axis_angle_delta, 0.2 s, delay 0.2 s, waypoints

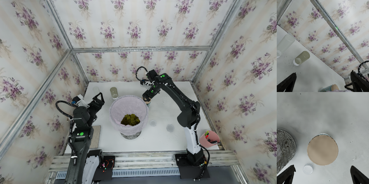R 407 -41 195, 23 25 -94, 73 -68 0, 93. L 298 300 317, 99 -7 -11, 4 -66 75, 92. Camera -127 53 878, 64 -2 -77, -2 -100 0

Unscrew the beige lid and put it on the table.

right position: 0.5 0.5 -3.0; rotation: 0.80 -0.39 0.45 0.4; gripper: 9.3
left position: -0.2 -0.2 0.2; rotation: 0.72 0.67 -0.19 0.8; gripper: 9.3
